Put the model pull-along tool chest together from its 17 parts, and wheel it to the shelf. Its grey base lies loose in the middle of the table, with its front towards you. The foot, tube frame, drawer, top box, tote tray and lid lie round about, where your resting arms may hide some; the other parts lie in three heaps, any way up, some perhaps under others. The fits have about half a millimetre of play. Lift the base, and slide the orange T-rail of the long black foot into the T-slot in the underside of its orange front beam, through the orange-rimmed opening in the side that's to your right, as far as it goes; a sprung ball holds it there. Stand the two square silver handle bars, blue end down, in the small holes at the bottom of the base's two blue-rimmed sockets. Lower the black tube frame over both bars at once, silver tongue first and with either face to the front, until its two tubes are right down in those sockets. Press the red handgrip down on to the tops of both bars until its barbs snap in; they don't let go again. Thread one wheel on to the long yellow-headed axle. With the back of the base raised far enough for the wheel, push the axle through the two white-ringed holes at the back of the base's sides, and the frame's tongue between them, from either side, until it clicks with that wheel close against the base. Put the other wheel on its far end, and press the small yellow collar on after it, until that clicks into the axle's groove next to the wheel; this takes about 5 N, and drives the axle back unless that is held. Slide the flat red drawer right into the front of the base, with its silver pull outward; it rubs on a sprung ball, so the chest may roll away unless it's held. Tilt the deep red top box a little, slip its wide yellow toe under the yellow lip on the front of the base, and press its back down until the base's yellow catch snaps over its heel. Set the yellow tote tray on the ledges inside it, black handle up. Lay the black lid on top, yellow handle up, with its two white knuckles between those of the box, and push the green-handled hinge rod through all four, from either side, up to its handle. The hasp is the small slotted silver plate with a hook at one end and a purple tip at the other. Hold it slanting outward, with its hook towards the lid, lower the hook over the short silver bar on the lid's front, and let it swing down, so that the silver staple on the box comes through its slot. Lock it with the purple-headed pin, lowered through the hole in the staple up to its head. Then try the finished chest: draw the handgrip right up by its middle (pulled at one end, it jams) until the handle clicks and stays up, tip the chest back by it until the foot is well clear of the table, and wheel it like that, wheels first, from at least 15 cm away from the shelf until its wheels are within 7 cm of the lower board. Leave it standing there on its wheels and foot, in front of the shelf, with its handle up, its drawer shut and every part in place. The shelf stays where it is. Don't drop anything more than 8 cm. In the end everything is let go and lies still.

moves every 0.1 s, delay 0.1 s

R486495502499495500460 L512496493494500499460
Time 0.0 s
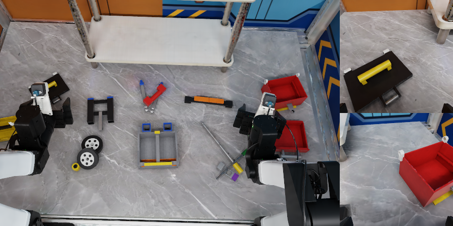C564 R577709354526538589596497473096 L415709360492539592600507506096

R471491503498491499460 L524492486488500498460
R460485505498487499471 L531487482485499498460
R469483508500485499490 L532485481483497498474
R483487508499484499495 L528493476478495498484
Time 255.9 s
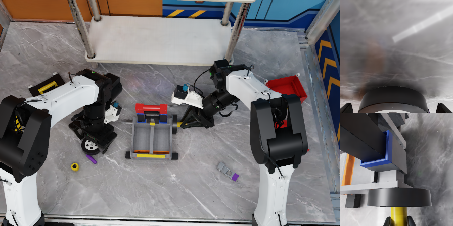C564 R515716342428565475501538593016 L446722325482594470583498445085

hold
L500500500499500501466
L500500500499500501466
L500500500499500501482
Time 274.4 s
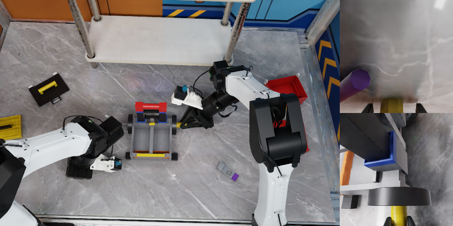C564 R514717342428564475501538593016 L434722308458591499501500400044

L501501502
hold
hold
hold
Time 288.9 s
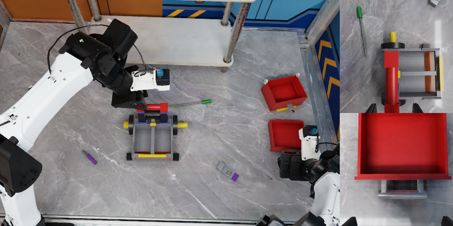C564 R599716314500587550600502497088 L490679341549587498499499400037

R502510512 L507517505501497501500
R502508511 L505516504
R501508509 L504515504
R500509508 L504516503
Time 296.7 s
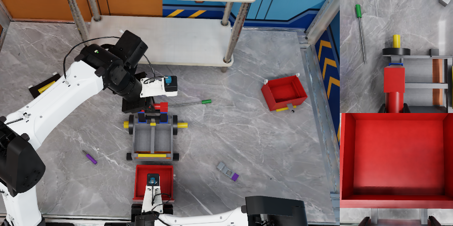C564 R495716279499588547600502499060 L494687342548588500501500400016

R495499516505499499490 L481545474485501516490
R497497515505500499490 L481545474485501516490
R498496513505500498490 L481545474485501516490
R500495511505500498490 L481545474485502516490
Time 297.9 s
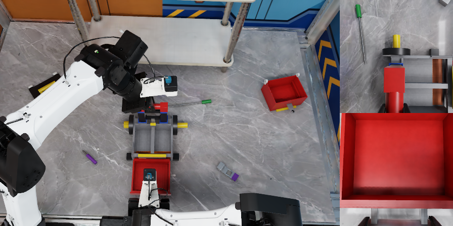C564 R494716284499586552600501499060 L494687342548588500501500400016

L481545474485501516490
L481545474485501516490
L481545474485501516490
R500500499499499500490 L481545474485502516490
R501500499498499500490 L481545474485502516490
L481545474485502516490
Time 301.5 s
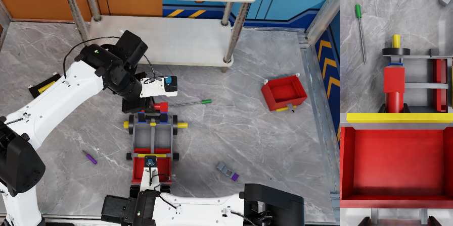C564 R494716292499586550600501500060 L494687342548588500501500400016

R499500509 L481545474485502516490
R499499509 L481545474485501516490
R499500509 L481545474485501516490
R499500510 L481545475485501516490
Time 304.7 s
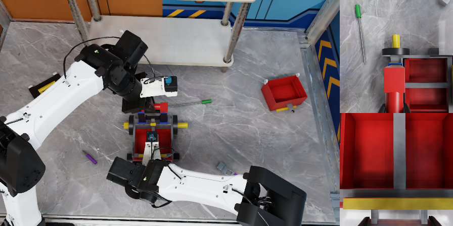C564 R494716308499587549600501501060 L494687342548588500501500400016

R499500505 L481545475485501516490
R500500504 L481545474485501516490
R500500504 L481545474485501516490
R500500503 L481545474485501516490
R500500503 L481545474484501516490
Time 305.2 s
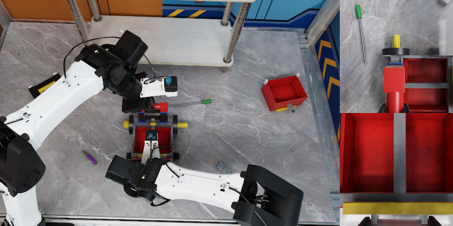C564 R494716309499587549600501500060 L494687342548588500500500400016

R500499502 L481545474484501516490
R500499502 L481545474484501516490
L481545473484500517490
L480545473484500517490
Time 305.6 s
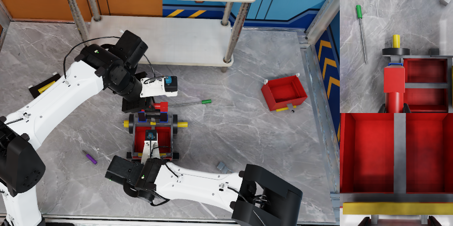C564 R494716309500586550600500500060 L494687342548588501500501400016

L481545473484501517490
L481545473484501516490
L481545473484501516490
R500499501500500500529 L486534479488500512528
R500499500500500500529 L490523486492500509528
R499500498499500501520 L496509495497500504520
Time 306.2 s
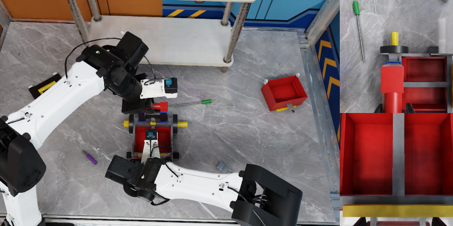C564 R495715311501585553600499500078 L493691341544590497500497400033

R497503492496499502500 L506478511507499494500
R497504491495499502500 L506473511509499493500
R497504491495500502500 L505474510508499494500
R497495486495499502500 L500467507507500494500
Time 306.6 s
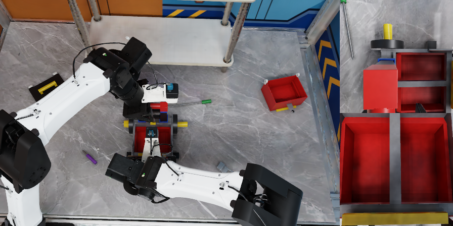C564 R495715312502584554600499499088 L493694340542591495500494400043

R497485481496499501500 L496458507507499494500
R503470480497499501500 L490446505507500494500
R510457481 L483439502505500495500
R525460495 L483449499504500496500
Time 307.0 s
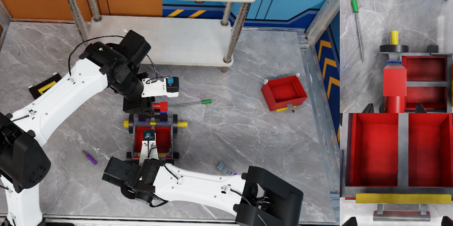C564 R493711308500586551600500501088 L493687343545589499501498400043

R536469507497500500500 L488463495503501497500
R542481515496499498500 L492480491
R536494512496499495500 L495484492
R535500510495496495500 L497483495503502497500
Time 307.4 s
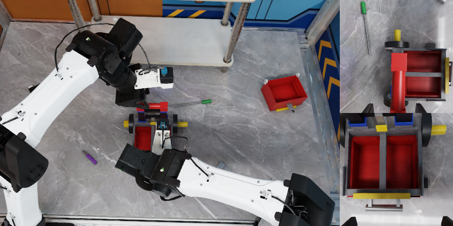C564 R502700312498586552600504498088 L490680343545589500502499400043

R534502510495495496500 L498483497503501497500
R541501515495495497500 L499483498503501497500
R529498512497495499500 L499486499503501497500
R526499511497494500460 L499491500
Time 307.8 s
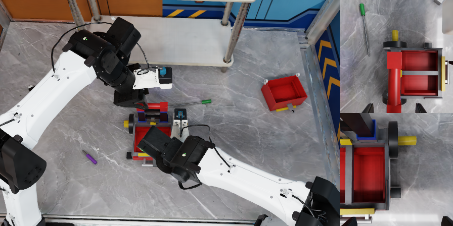C564 R514699317501588548600500498088 L490677342546589500500500400043

R526502513496493500460 L499497501
R533503517496493500460
R525501513497494500478 L500503501
R522501511498492501488 L500503501
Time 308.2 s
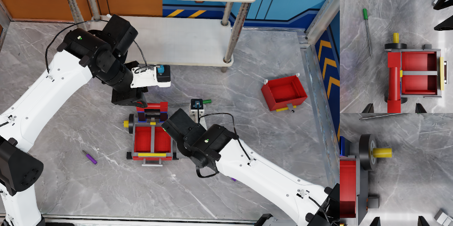C564 R525699323501589546600499499034 L489675342548588501500502400043

R523501513497492501500 L500504501
R531502518497493501500 L500503500
R523501513498494501500 L500503500
R520501512498492502500 L500503500
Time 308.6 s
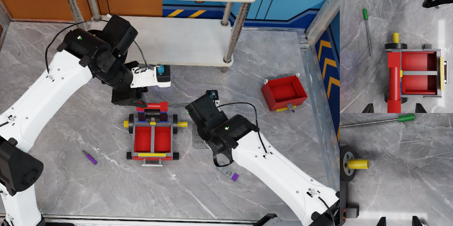C564 R535699329501590543600498501028 L489675342548588501500502400043

R522501514498491502500 L500503500
R529500519498492502500 L500503500
R521500514499493502500 L500503500
R517500515499492502500 L500503500
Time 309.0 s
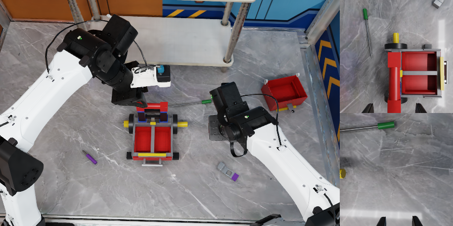C564 R546699334501591541600498503028 L489675342548588501500502400043

R519499519499492502500 L500503500
R526498525498493502500 L500503500
R519497521499494502500 L500503500
R518498520499492502500 L500503500
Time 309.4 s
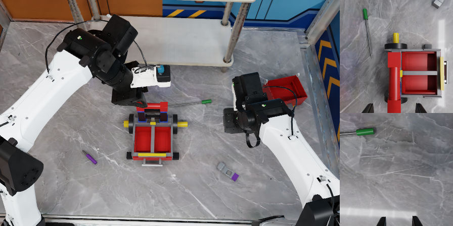C564 R556699339500592538600497505028 L489675342548588501500502400043

R520499519499492502500 L500503500
R527499523498492502500 L500503500
R520499517498494502500 L500503500
R518499516498493502500 L500503500
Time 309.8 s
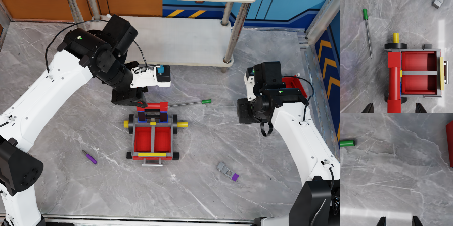C564 R565699346500593537600497508028 L489675342548588501500502400043

R520500516497493503500 L500503500
R527500521497493503500 L500503500
R521501516498494503500
R519502514497493502500
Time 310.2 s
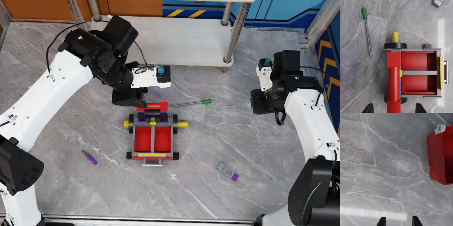C564 R575699353499593536599497510028 L489676342547588501500501400043

R520501515497493503500
R526501521497493503500
R522502514497495503500
R520503513497494503500
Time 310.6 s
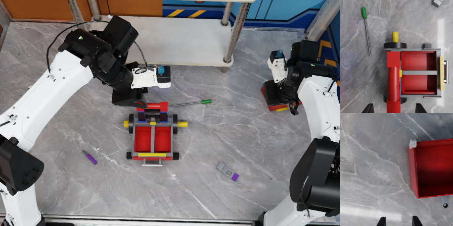C564 R585699359499594534599497513028 L489676342547588501500501400043

R520502514496494503500
R526501520496494503500
R520503513497495503500
R520505510496495504500
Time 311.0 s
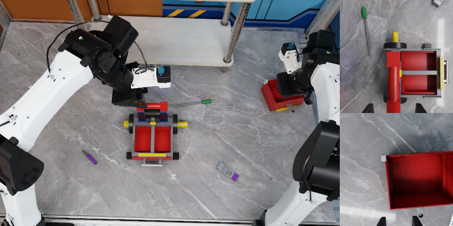C564 R595698366499594533599496516028 L489676342547588501500501400043

R520504511495495504500
R524503518496495504500
R519505512496496504500
R514507506495496505500
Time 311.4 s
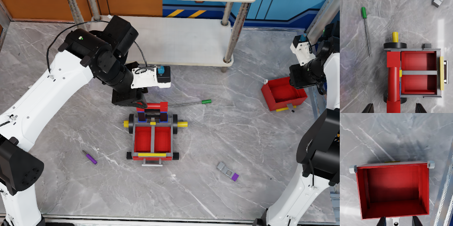C564 R605698372499595532598495518028 L489676342547588501500501400043

R509506504495496505500
R509504507497496505500
R507506504497497505500
R505506501496497505500
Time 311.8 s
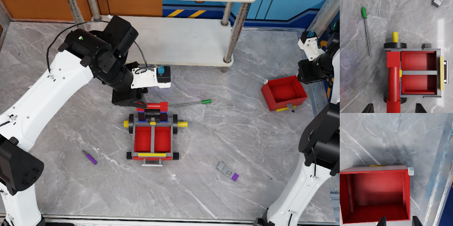C564 R611698376499595530598495520028 L489676342547588501500501400043

R502506501497497505500
R501506501497497505500
R500507500497498506500
R501507501497498506500
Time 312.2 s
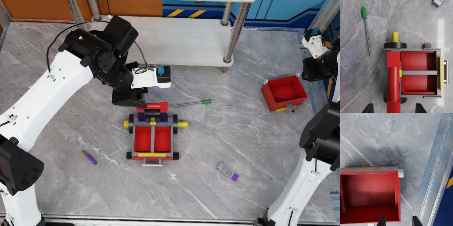C564 R614697377498596529598495521028 L489676342547588501500501400043

R501508501497499505500
R499508499497499505500
R496508497497499505500
R495507497498499505500
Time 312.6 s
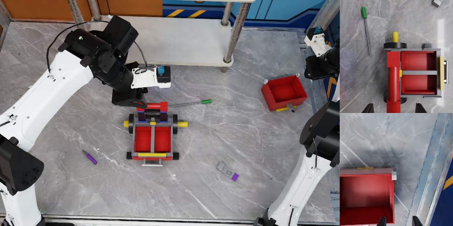C564 R616698378498596528598496522028 L489676342547588501500501400043

R495506498498499505500
R495506498499499505500
R496506499499499504500
R496505498499499503500
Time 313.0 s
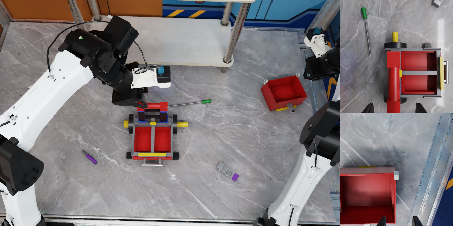C564 R616698378496596527598498522028 L489676342547588501500501400043

R497504498
R498504498
R499504499
R500503499
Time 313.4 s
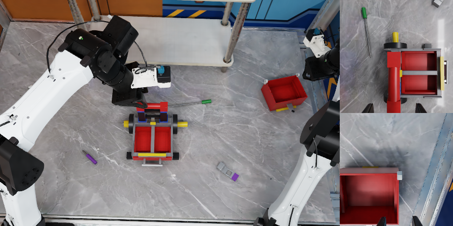C564 R615699378493596527597500523028 L489676342547588501500501400043

hold
hold
hold
hold
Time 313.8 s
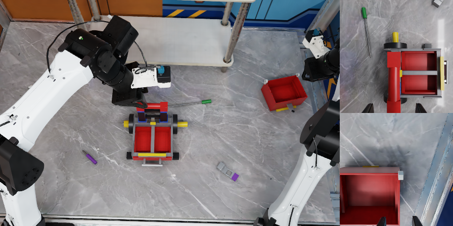C564 R615699378493596526597501523028 L489676342547588501500501400043

hold
R499512504
R498522507
R498524509
R500518513503500498500
R501514515504500498500
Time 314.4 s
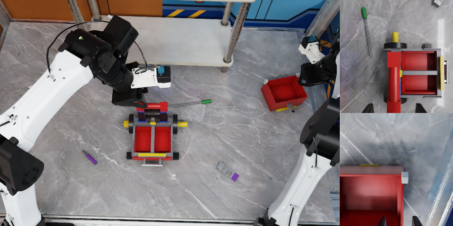C564 R614707377492597523597503523028 L489676342547588501500501400043

R500514514504500498500
R499513512503500499500
R498511510
R497508511
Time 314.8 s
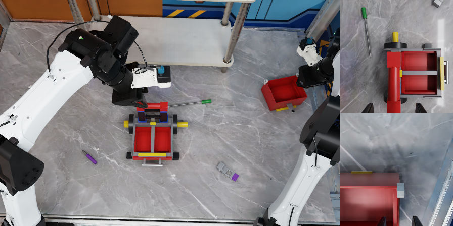C564 R615711378492597525597502523028 L489676342547588501500501400043

R496508510
R496508510
R495510509
R495508508
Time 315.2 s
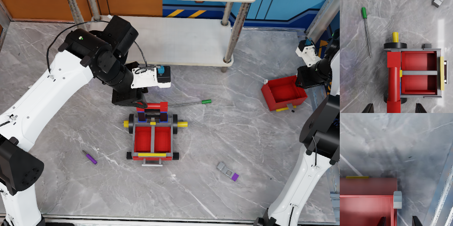C564 R615714380493596526597501523028 L489676342547588501500501400043

R495505507
R496502507
R496501507
R496500506
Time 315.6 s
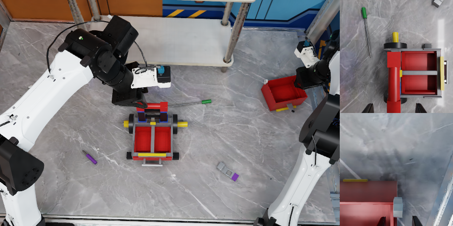C564 R615715380493596526597501523028 L489676342547588501500501400043

R496501506
R496500505
R498500503
hold
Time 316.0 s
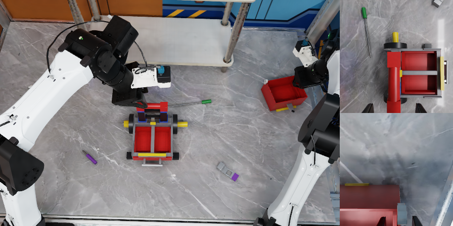C564 R614716381493596526597501523028 L489676342547588501500501400043

hold
hold
hold
hold
R501499500500500499472
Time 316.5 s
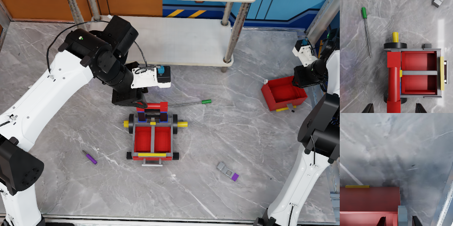C564 R614715382493596527597501523028 L489676342547588501500501400043

R501499500500500499472
R501499500500500499490
hold
hold
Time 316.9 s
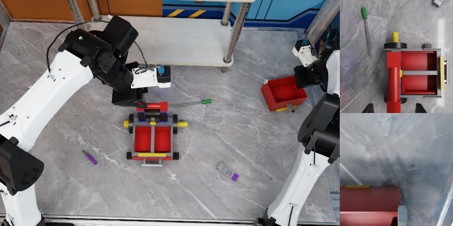C564 R614715382493596527597501523004 L489676342547588501500501400043

hold
R500491499 L489495491500498495500
R500482499 L479491481501497491500
R499474498 L470482474502496486500
R499474499 L479470482505497484500
R494472490 L484471483507498481500
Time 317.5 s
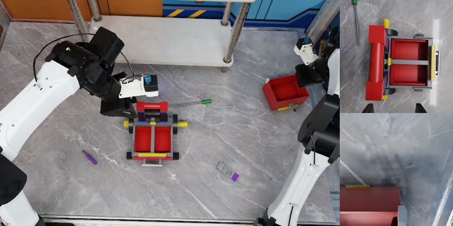C564 R615712382494596527597500523004 L481679336550587499504497400043

R490470480500500502497 L483484480505498480500
R487462472 L476495473503498480500
R489457480 L485490483505499484500
R489450479505501500497 L490492486507500483500
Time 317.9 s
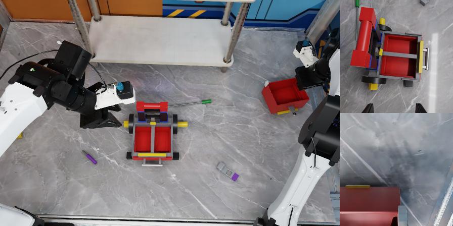C564 R612710376492597522597502523004 L472678329561579504510497401043

R488452475506501500497 L490501486507500483500
R484456466504501501497 L482513480505499483500
R488461476504501501497 L487504487506500486500
R485462479506501500497 L491502489508501485500
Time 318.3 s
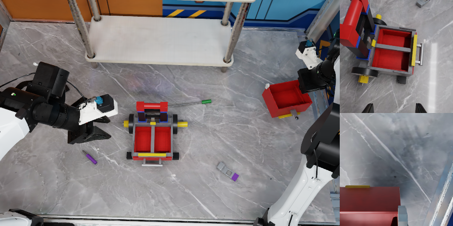C564 R609701368493597524597502522004 L465684323570571507514496401043

R479467476505502501497 L490506488508501484500
R472468468504502502497 L484516482506500483500
R477468479506501501497 L490507487506501486500
R473471483507502501497 L499495495507503489500
